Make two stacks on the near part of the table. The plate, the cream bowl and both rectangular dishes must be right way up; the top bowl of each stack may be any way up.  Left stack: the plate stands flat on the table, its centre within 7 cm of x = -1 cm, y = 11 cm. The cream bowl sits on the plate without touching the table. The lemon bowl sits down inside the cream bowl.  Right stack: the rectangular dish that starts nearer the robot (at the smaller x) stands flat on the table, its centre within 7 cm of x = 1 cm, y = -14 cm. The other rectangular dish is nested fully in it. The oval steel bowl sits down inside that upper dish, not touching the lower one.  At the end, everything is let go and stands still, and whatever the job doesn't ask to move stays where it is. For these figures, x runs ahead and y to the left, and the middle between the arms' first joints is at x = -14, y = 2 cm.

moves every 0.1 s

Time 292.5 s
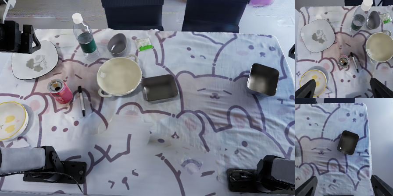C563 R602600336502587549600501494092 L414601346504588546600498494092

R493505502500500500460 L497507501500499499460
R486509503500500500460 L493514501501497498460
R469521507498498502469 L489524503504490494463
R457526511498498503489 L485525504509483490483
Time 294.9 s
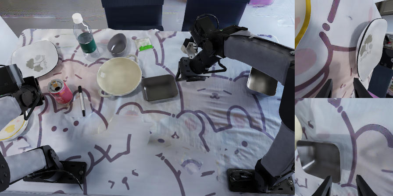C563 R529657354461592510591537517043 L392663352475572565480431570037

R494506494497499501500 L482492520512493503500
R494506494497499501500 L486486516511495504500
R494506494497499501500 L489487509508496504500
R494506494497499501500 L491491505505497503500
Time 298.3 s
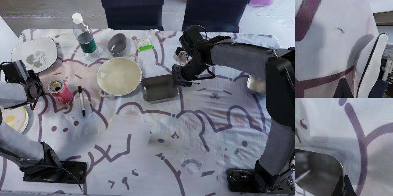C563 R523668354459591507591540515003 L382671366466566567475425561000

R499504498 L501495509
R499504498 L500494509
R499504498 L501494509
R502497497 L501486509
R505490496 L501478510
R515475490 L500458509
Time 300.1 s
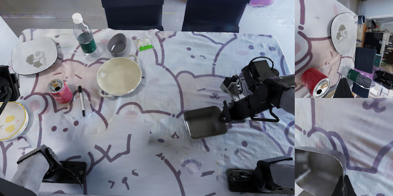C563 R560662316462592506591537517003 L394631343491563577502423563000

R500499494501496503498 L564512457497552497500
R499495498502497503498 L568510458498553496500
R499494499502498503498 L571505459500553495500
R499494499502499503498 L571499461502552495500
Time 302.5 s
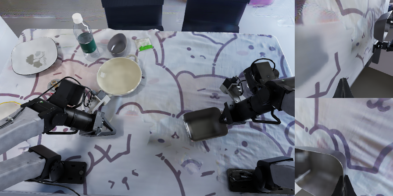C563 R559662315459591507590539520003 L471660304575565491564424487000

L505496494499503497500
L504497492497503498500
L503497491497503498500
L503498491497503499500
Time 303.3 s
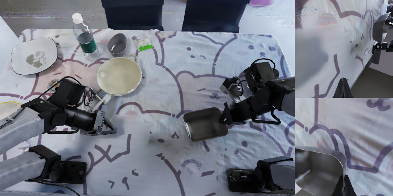C563 R560662315459591506590539520003 L471660305576565492564424486000

L502497491496503498500
L502497491496503498500
L502497491496503498500
L503497490496503498500
L503497490496503498500
L502497491496503498500
L502497491496503498500
L502497491497503498500
L502497491497503498500
L502497491497503498500
L502497491497503498500
L502497491497503498500
L502497491497503498500
L502497492497502498500
L501498493497502499500
L500499495
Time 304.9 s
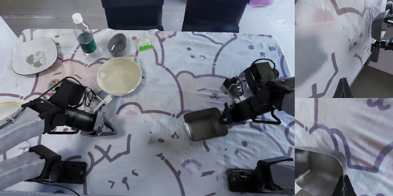C563 R560662315460591506590539520003 L472660304576564490562423486000

L499499496
L499499497
L500499497
L500499498
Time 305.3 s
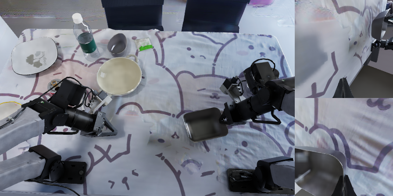C563 R560662315460591506590539520003 L472660303576564489562423487000

hold
R500505500
R500511500499500500498
R500515501
R499516504
R499515508
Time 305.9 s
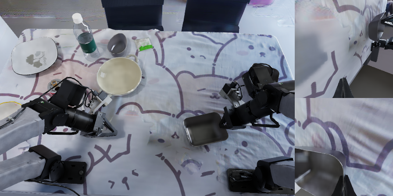C563 R560665312460592503590539518003 L472660303576564488562423487000

R498513510
R498508512503500501498
R498505512503500501498
R498503511503500501522
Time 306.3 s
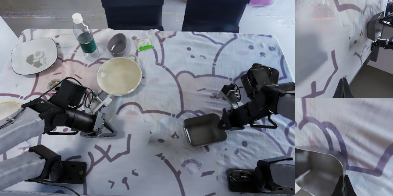C563 R560668312459591502590540518005 L472660302576564488563423488000

R499503510503500500522
R499503509503500500516
R500503509
R500503508
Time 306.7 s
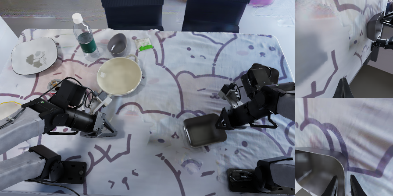C563 R560667312459591503590540518023 L472660302576564488563423488000

R500503508
R503496508 L500491501
R506488507 L500483501
R511476507 L501463501501495500500
R513464506 L500448501501491500500
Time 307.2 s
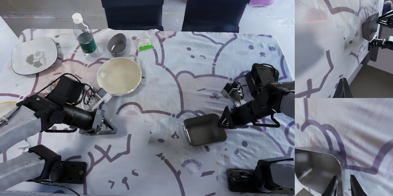C563 R562664314459591505590540518023 L473652303577562489561422486000

R512461507502507500500 L497440502499481501500
R510466504499514500500 L491443506496472503500
R511477503496524501519 L482460515492464505500
R513483506494533502519 L476473526491458505500
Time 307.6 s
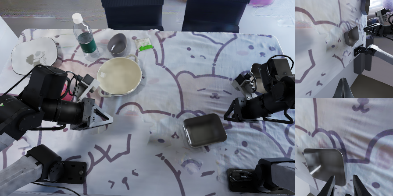C563 R565655315459590512591541506037 L472631304580559507559420494000

R517487511494539503510 L468490541491455505536
R519488515495542503500 L463498550493454504536
R523490519495544503500 L457502559496453504523
R525492522496544503500 L456500560499455503500
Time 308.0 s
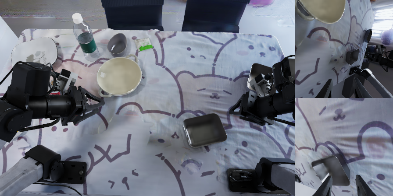C563 R571653317461589522584544469041 L463630315570564532559423525036

R527494524497544502500 L455497560501456502500
R527494525498544501500 L454495562503456501500
R528494527500545500500 L452493562505456501500
R530494528500546499500 L449492561506456501500
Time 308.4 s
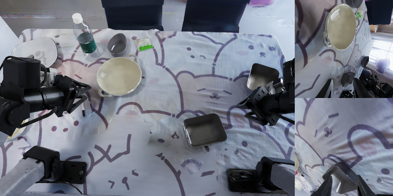C563 R576652319466590529566544440041 L453632327555566550548425546036

R531495529500546499500 L444490557507456502500
R532496529500547499500 L441490555507455502500
R533495529500547498500 L437488550507454502500
R534494529500548498500 L434486547508454502500
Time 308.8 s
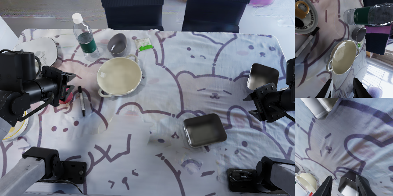C563 R582652323478591536532541415041 L438633341529569566527428563036

R535493530500548498500 L430484542509454502500
R536492532501548498500 L427483538509454503500
R538491534502548497500 L423483532509454503500
R539492534502549497500 L420483529509455504500
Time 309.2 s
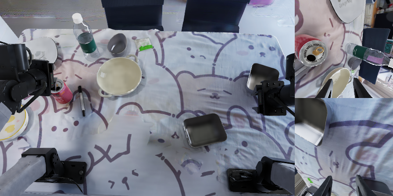C563 R587652326490593536499536407041 L422634348504570571506429570036

R542501538503542496500 L414486526509459504500
R544509541504535496500 L410486524509463505500
R537514537505524495500 L419499523509473505500
R529513533507516494500 L431512523509482505500
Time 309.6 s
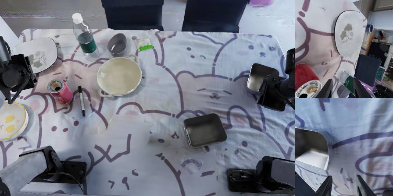C563 R596658333500594533468531411041 L396636354478570567481429568036

R520505527508510493500 L453527522509490505500
R516502519506507493500 L470542519507495505500
R514502513503506494500 L482549517506498505500
R513502510502506494500 L483546518508498505500
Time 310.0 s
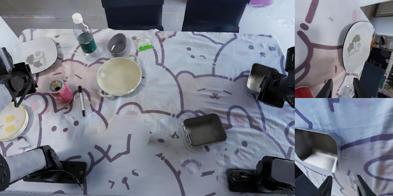C563 R597658337502593537466535413041 L390653357476572565478430568036

R513503509502506495500 L482531517510497506500
R513502509502505495500 L482519516510496506500
R513502508502505495500 L483501514510496507500
R512502508501505495500 L484494511509496506500
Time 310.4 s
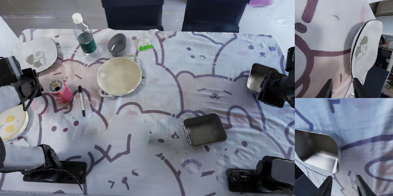C563 R597658337502593537465536413041 L389661360476569568479428566036

R511502508501505495500 L486494505507496505500
R511502508501505495500 L488498501505495504500
R511502508501504495500 L488500499504495504500
R511502508501504495500 L489502498503495504500
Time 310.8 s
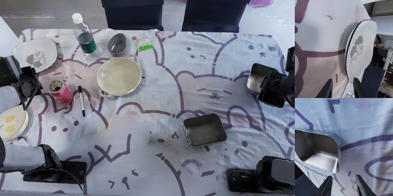C563 R597658337502593537465536413041 L388660362475567570480426564036

R511502508501504495500 L489502498502495503500
R511502508501505495500 L489501499502495503500
R511502508501505495500 L489501499502495503500
R510501508502504495500 L489501499502495503500
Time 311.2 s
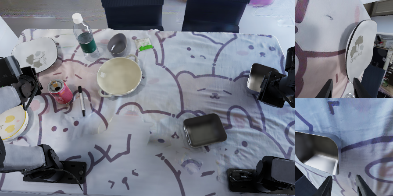C563 R598659337503593537464535414041 L388660362475567570480426564036

R509500507502504495500 L489501499502495503500
R508500507502503496500 L489501499502496503500
R508500506502503496500 L490502498502496503500
R508500506501503496500 L491501498502496503500
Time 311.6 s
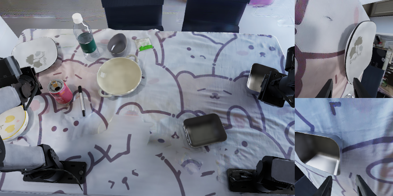C563 R598658338504593537464536414041 L388660362474566571480425563036

R507501506501503496500 L492501498501496503500
R507501506501503496500 L492500498501496502500
R507500506501503496500 L492500498501496502500
R507501506501503496500 L492501498501496502500
R507501506501503496500 L492501498501496502500
R507500506501503496500 L492501498501496502500
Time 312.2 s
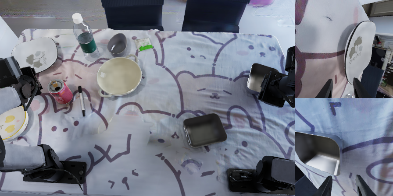C563 R598659338504593537464536414041 L388660362474565571480424562036

R507500506501503496500 L492501498501496502500
R507500506501503496500 L492501497500496502500
R507500506501503496500 L493501497500497502500
R507500506501503496500 L493501498500497502500
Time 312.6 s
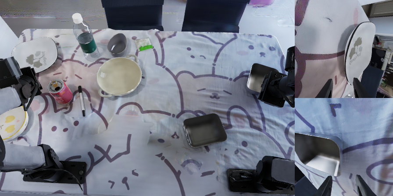C563 R599659338506593537464536414041 L387660362474565571480424562036

R506500505502503497500 L494501498500497502500
R505498505502502498500 L494500498500497502500
R503499503 L494500498500497502500
R501499502 L494500498500497502500
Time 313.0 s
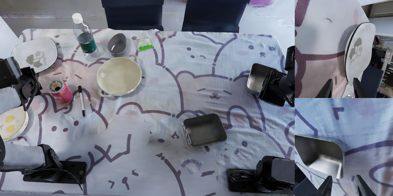C563 R600659338508592537463538415041 L387660362473565571480424562036

L495500498500497502500
L495500498500497502500
L496500499
L496500499
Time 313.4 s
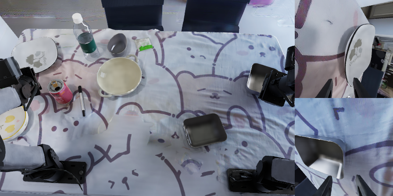C563 R600659339508592538463538415041 L387660362472565570480424562036

L497501499
L497501499
R502504503 L493505505501500500500
R504509504 L489509511
R505516506 L484513518500502500500
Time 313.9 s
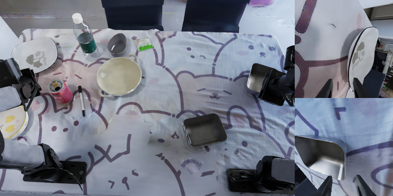C563 R601660340508592538463538415041 L384664362471567568478426564036

R504520507 L484510526502504501500
R504522506 L485503534505505502500
R503520506 L487500537507505503500
R503515505 L491498532507504502500
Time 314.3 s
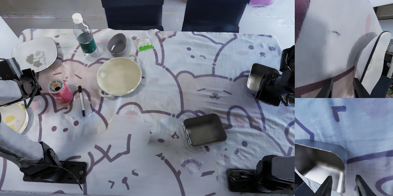C563 R601666342508592537462538415041 L380671367472569567479427566036

R502512504 L493495528507503502500
R501508501 L496496519505503501500
R501506499 L498495513504503501500
R500504497 L500496509502502500500
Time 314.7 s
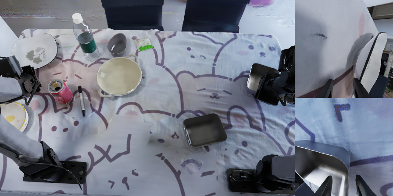C563 R602667344509592539462539416041 L379671371471566569481425563036

R500505496 L500496509502502500500
R500505495499499500460 L500496509502502500465
R500505495498499500460 L500496508502502500465
R500505495498499500480 L500495509502502500486
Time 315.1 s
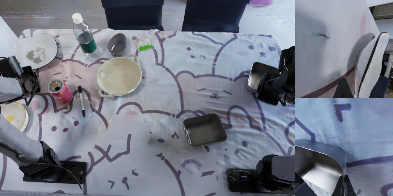C563 R602667344509592539462539416003 L379671371471566569481425564000

R500504495 L500493509503502500500
R500504495 L500493509503502500500
R500504495 L500493509503502500500
R500505495 L500493509503502500500
R500505495 L500493509503502500500
R500504495 L500494508503502500500
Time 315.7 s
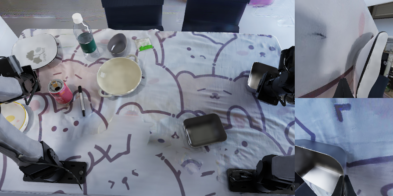C563 R602667344509592539462539416003 L379671372472566570481425563000

R500504495 L500496506
R500504495 L500498503
R500504495
R500504495
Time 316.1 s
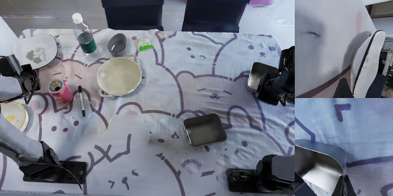C563 R602667344509592539462540416003 L379670373473565571481424562000

R500504496
R500504496
R499504496
R499504496
R499504496
R499504496
R499503496
R499503496
R499503496
R499503496
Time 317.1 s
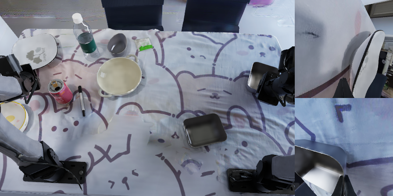C563 R602668344509591539463540416003 L379670373473565571482424562000

R499503496
R499503496
R499503496
R499503496
R499503496
R499503497
R499494497 L502497495
R499486497 L504494490
R497466495 L506489484
R494446493 L509483478
R484444487501489500498 L507480484499502500540
R474448486505479500498 L504482493497504499540
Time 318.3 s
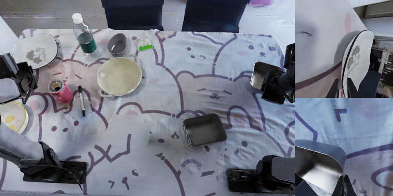C563 R601659339508593535466536413003 L379663372472561574484421559027

R470464484505468500498 L502490499495505498540
R466476485503461502498 L500489503495505498526
R467483488503457502498 L502493501496504498518
R467484489504455503498 L505499496496502498506
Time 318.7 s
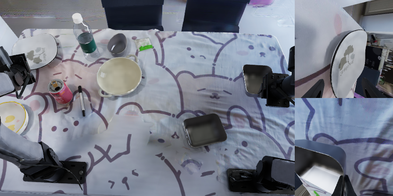C563 R594655333496594533496533406003 L378659375475561575486421560065

R469483489506455503498 L507505492495501498500
R469482489507454503498 L506505491495501498500
R469482489507454503498 L506504492496501498500
R470482489507455503498 L505503493496501498500
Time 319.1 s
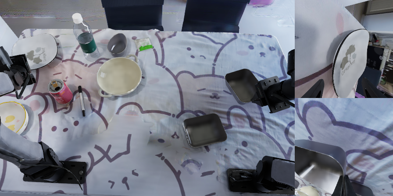C563 R588656328481595527534532412003 L378660374475562574486422561065

R470481490508455504498 L505502493497501498500
R470480491508455505498 L505502494497500499500
R469479492508454505498 L504501494
R468479493507454505498 L504501494
